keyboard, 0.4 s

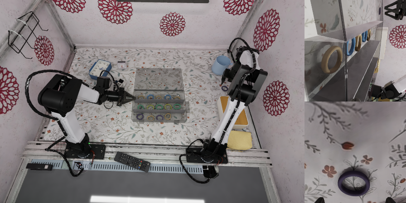R 455 788 578, 0 100 -1, 91 -1 -42, 59. L -108 777 474, 94 33 8, 33 -94 2, 0. Camera 831, 0 86 50, 100 0 0

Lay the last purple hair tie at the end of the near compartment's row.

R> d2 f17 w4
